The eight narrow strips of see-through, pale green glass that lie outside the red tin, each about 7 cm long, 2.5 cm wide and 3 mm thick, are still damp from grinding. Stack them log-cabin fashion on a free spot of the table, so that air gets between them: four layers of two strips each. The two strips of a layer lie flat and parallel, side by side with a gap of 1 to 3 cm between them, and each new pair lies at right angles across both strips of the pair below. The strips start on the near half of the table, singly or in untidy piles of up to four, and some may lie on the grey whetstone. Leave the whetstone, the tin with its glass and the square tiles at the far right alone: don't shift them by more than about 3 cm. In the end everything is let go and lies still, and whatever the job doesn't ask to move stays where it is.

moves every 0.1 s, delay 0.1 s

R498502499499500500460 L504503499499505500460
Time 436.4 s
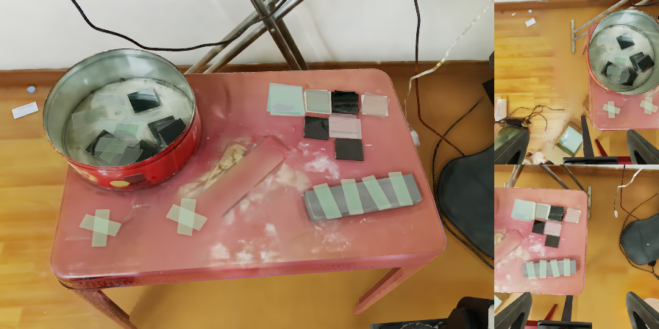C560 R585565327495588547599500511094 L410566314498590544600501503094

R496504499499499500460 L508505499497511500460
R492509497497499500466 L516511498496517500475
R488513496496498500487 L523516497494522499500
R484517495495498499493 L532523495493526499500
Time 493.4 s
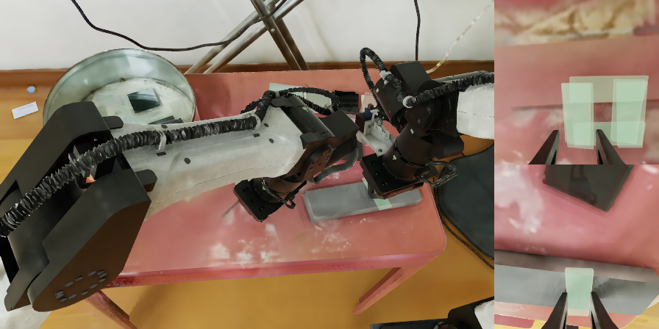C560 R564636317501600500594500533022 L511640314485598514575502566035

R500499500500500500505
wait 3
R500494502502500501500 L501491501501500498500
R499490504504500501500 L503482502502500496500
R498483506507500502500 L505472503504500494500
R498478508510500503500 L507462504506500492500
R493478507509505502500 L499461502506502493500
R489483504505511501500 L490466500505504496500
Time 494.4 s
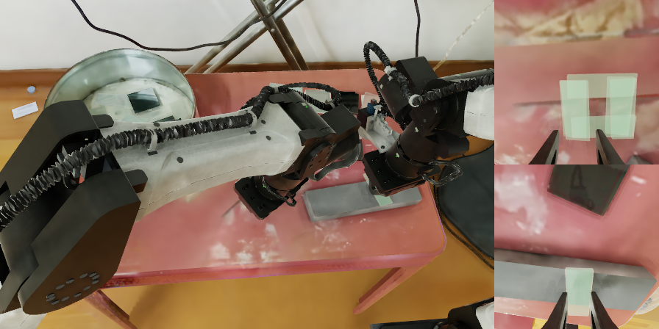C560 R564633318499600505595499532022 L511636315488598516575499566035

R481488502502517500500 L474475495505507500500
R474487501500521500500 L465481493505510502500
R471487503500523500500 L458483494506512503515
R472489503499525499500 L459481500508513502515
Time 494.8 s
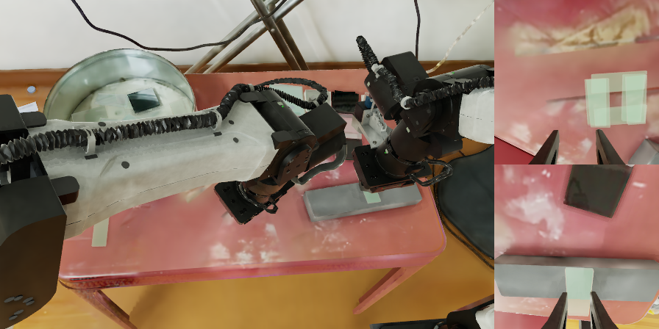C560 R556630318498600507599501517022 L501631309487598517580500560041

R477493501499523498500 L464482504509512501509
R477494500498523497500 L464485503510512502500
R476494501499524497500 L463489502510513502500
R477494502499522497500 L464490502509512502500
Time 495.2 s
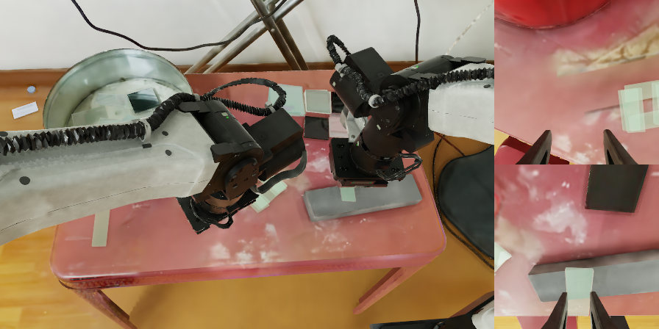C560 R547629318498600505600502499022 L490629307487597522585500552050

R477495501499523497500 L464490503509513502500
R477496501499523497500 L464491504510513502500
R479496501499522497500 L465493502509513502500
R478497501499522497500 L464495502509513502500
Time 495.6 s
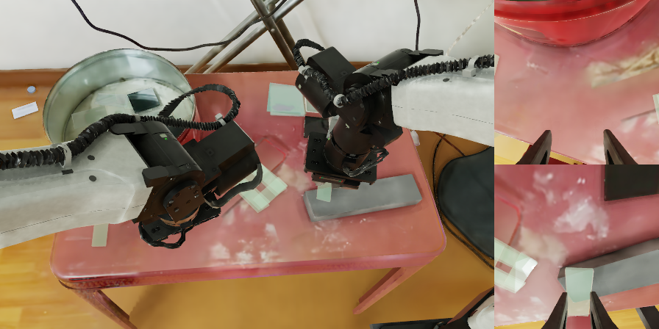C560 R537629318499600503597502477022 L475629303487595527591501541050

R477498501499522497500 L464497503510513501500
R477498501499521498500 L465498503510512502500
R476500500499521498500 L465498503510513502500
R476500499499522498500 L466499503510513502500
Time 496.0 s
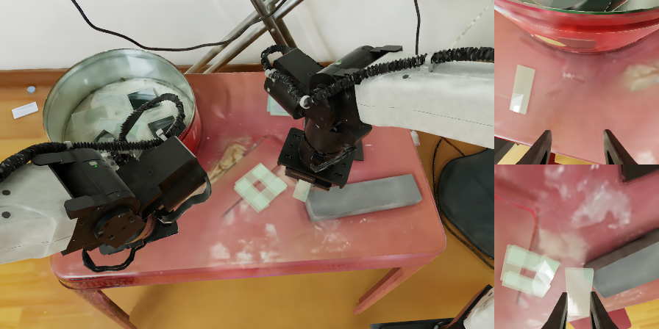C560 R529630318499600502591501458022 L462630300488594532595502531050

R476501499498521498500 L466501503510513501500
R479501498498519498500 L471501504509512501500
R483500498498517498500 L478500506509511501500
R487500497498515499500 L485500507508510501500
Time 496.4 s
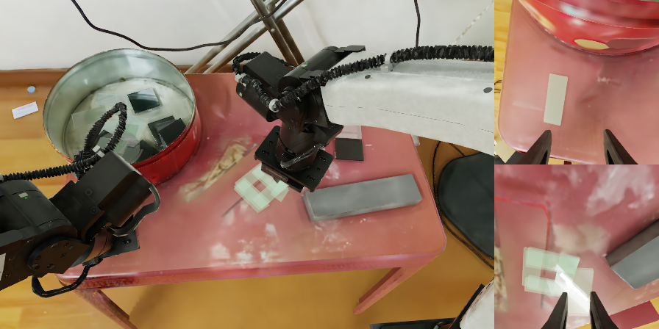C560 R521631318500600502582501443022 L450633297490592537598502522050

R489499497498512499500 L488499506507509500500
R491499497498510499500 L491498507506507499500
R492500498498508499500 L494498506506506499500
R493500497498507499500 L497499506505506498500
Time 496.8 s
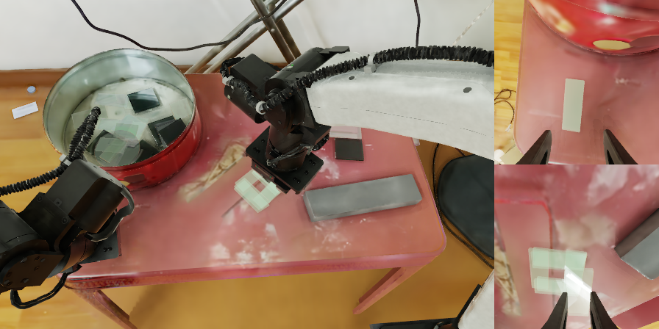C560 R518632318500600501575501434022 L446634297490591540599504517050

R493501497498507499500 L498500505505505498500
R492500498498507499500 L497500505505504498500
R491500498498507499500 L498500505505504497500
R493500498498505499500 L499499506504504497500
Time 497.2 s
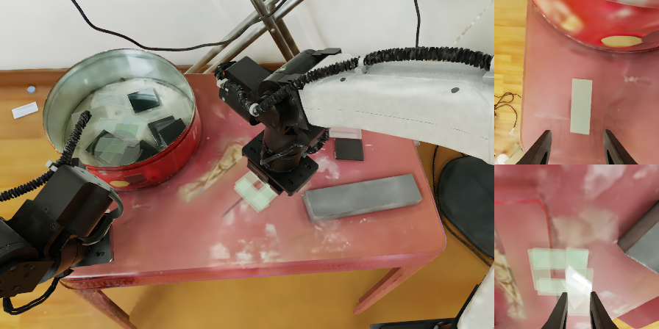C560 R517633318500600501570501428022 L443635296490591541599505513050

R495499497498503499500 L501497507504503497500
R497498497 L504496507504503497500
R497498498 L505496507504502497500
R498498498 L505496506504502497500
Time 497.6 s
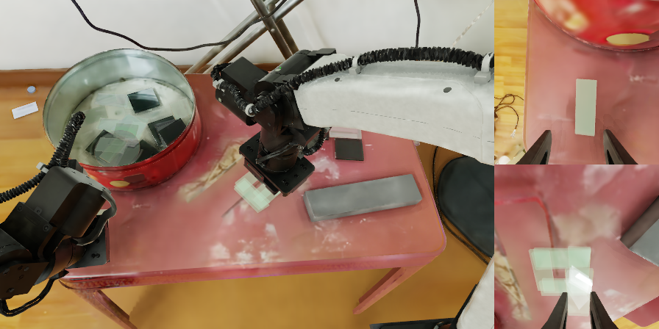C560 R516633318500600501568501426022 L442636296491591541599505512050

R498498497 L504496506504501497500
R499499497 L504496505504501497500
R501499497 L502497504502500498500
R501500498 L501499502
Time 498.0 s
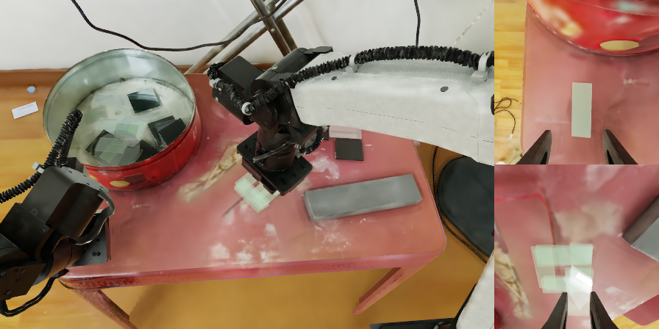C560 R515632318500600500568500427022 L443635298494589544599502511050

hold
hold
hold
hold
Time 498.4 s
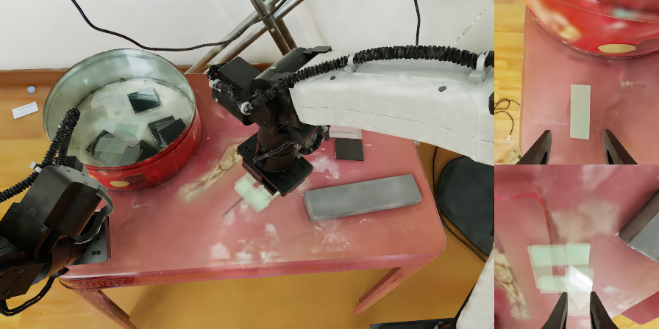C560 R516632317501600499568499427022 L444635298494589544599501511050

R500505501 L501506499
R500509500 L502510499
R500512500 L502513498
R500511501 L502512498
R500512501 L502509499
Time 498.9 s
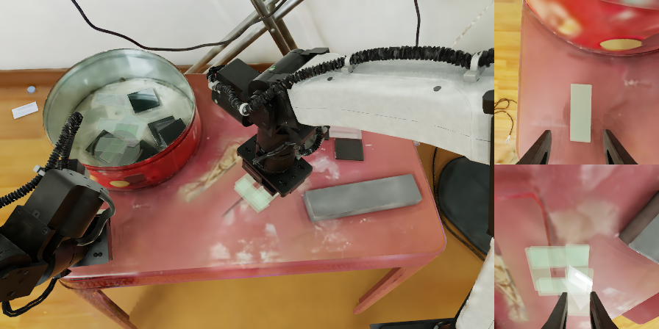C560 R516634317501600498568498427022 L443637298494590544599502511050

R501514500 L502509500
R501516500 L502510500
R501517501 L502511499
R500515502 L502509499
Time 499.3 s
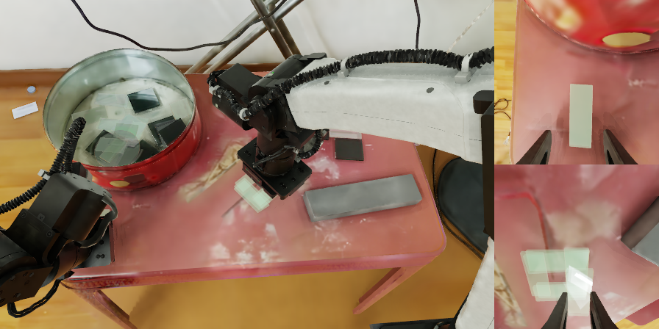C560 R516636317502600498568497427022 L443640298494590544599501511050

R500511502 L502506499
R500508501 L502503499
R500507501 L502503499
R501507501 L501503498
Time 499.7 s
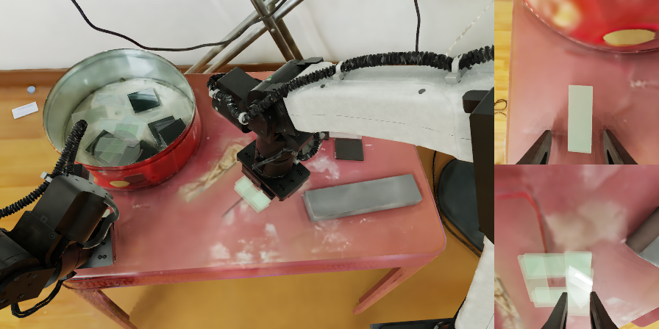C560 R516637317501600498568498427022 L444640298494589545599501511050

R501507500 L500503498
R501505501 L499502498
R500502502
R499500502
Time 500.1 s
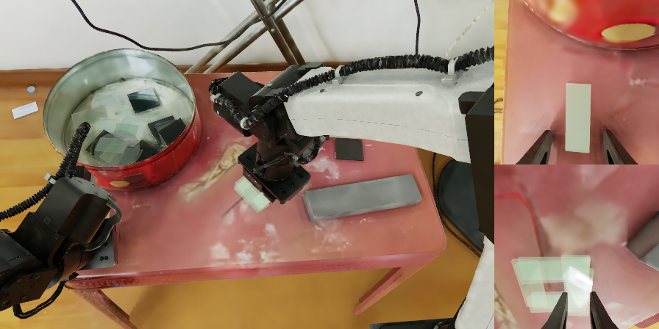C560 R516639317501600499568498427022 L444641298494589544599500511050

hold
hold
hold
hold
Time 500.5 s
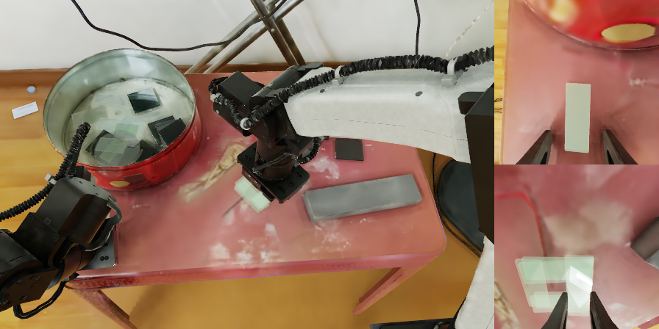C560 R516639317500600499568499427022 L444641298494589545599501512050

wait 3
R499493501502500502500
R498486503503500503500
R497486503503500503500
R496485504504500504500
R495485501503500503500
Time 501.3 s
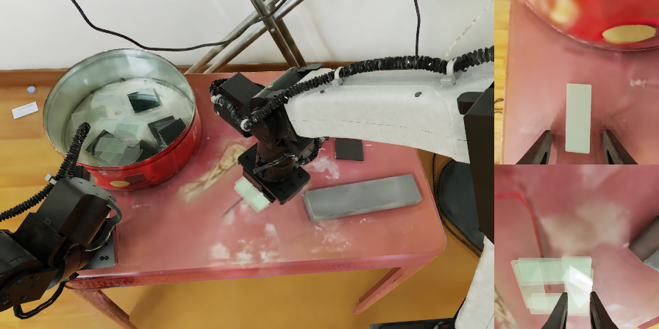C560 R516639317501600499568499427022 L444641298494589545599501512050

R494484499502500502500
R493484496501500501500
R492484495500500500500
R493484496
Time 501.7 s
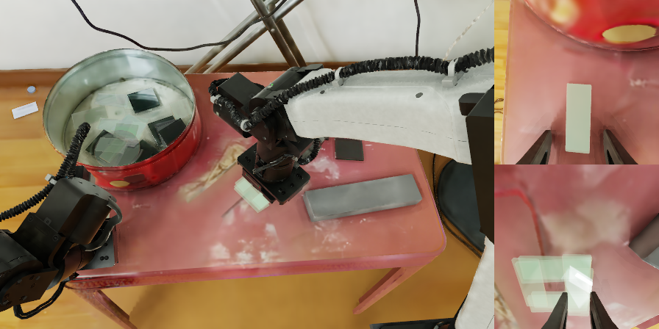C560 R515639316501600499569498427022 L444641298494589545599501512050

R494484499
R497487500
R497488499
R497488500
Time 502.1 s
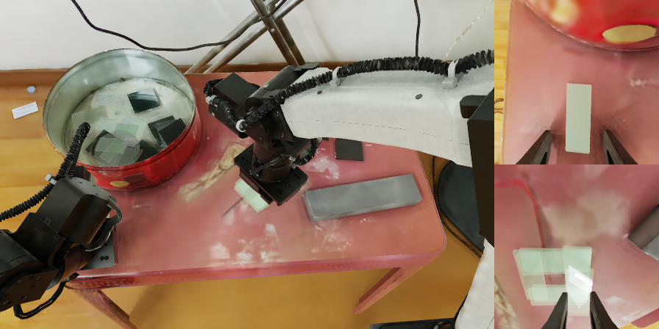C560 R515638316501600499569498427022 L444641298494589545599501512050

R497488500
R497489500
R498492500
R499493500
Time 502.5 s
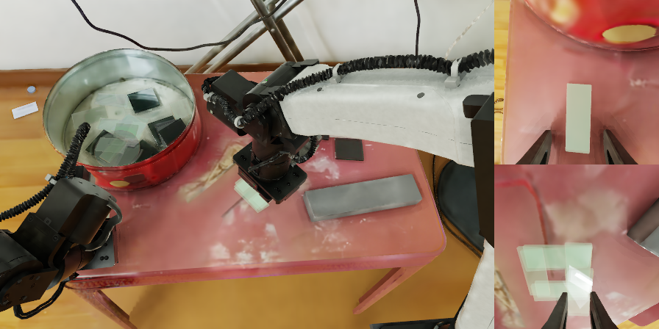C560 R514636316502600498568498427022 L444641298494589545599501512050

R499494501
R499495501
R499497501
hold
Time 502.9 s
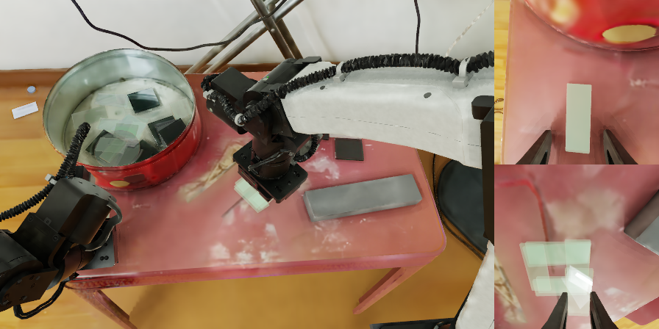C560 R514635316501600499568499427022 L444641298494589545599501512050

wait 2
R499504500
R499507500
R499510500
R500513500
R500516500
R500517500
R500517499
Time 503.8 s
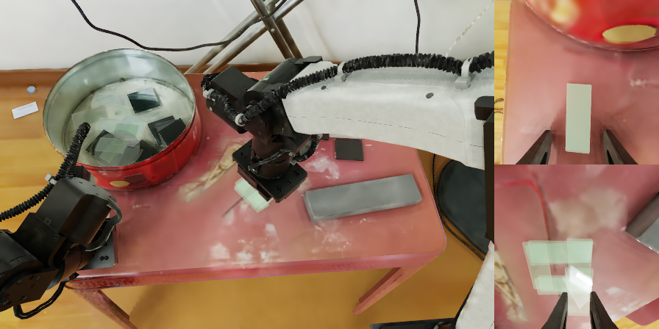C560 R514635316500600500568500427022 L444641298494589545599501512050

R501515500
R501515499
R501515499
R502515498
